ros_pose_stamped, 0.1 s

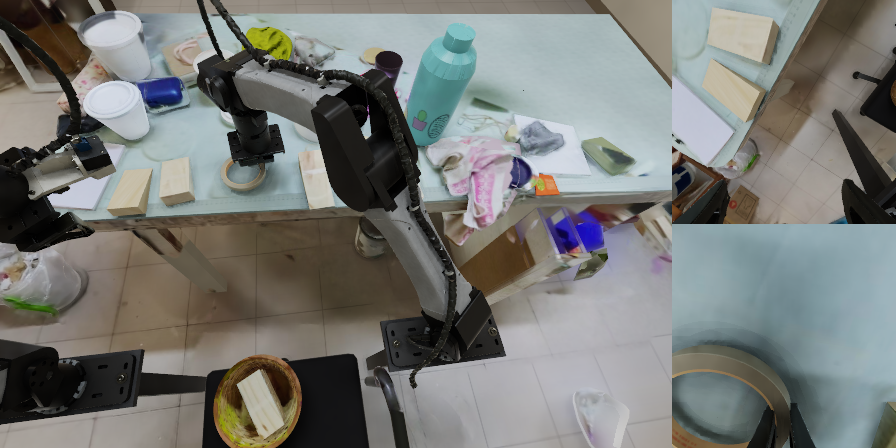R 394 -1 25, 12 2 -99, 17 -99 0, 11. L 220 249 171, 29 -9 -95, -85 -49 -22, 76. Camera -43 -80 580, 45 -10 -89, -12 -99 6
right_pose: {position: {x: 0.3939, y: -0.0007, z: 0.0246}, orientation: {x: -0.995, y: -0.084, z: -0.060, w: 0.004}}
right_gripper: {position: 0.0114}
left_pose: {position: {x: 0.2198, y: 0.2487, z: 0.1709}, orientation: {x: -0.849, y: 0.505, z: -0.150, w: 0.038}}
left_gripper: {position: 0.0758}

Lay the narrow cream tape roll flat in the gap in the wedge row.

right_pose: {position: {x: 0.3906, y: 0.0009, z: 0.0187}, orientation: {x: -0.995, y: -0.084, z: -0.054, w: -0.001}}
right_gripper: {position: 0.0095}
left_pose: {position: {x: 0.2210, y: 0.2514, z: 0.1778}, orientation: {x: -0.851, y: 0.498, z: -0.159, w: 0.049}}
left_gripper: {position: 0.0762}
